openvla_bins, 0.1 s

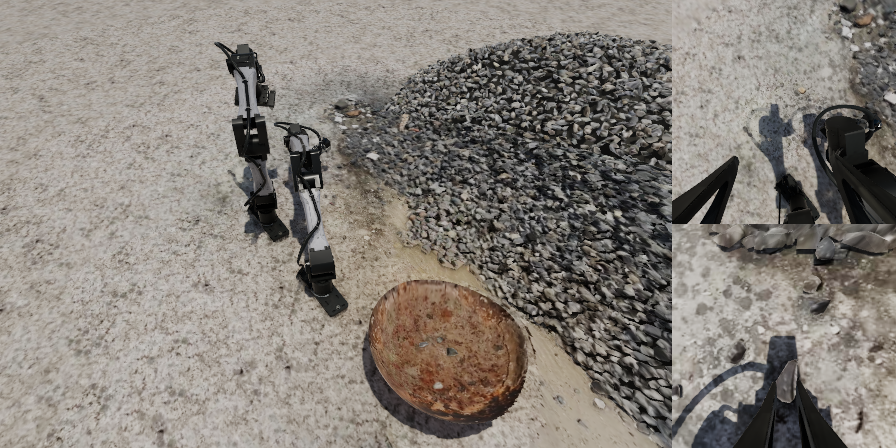R -80 -232 1630, 39 27 88, 62 63 -47, 18. L -280 -424 1407, 3 23 97, 100 5 -4, 92. Camera 1087, 0 -66 -75

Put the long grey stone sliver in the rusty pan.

128 120 117 130 128 128 36 128 128 128 128 128 128 255
